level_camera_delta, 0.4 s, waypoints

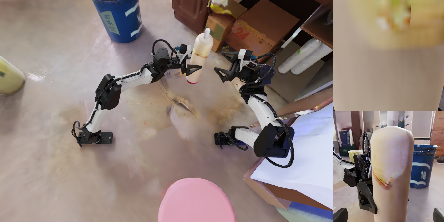R 245 612 460, -89 -14 43, 44 0 90, 93. L 161 667 503, 99 -12 4, 4 -2 -100, 73. Camera 974, 0 94 34, 100 0 0

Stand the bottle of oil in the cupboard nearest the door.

R460490530500500500501 L496480496507500491459
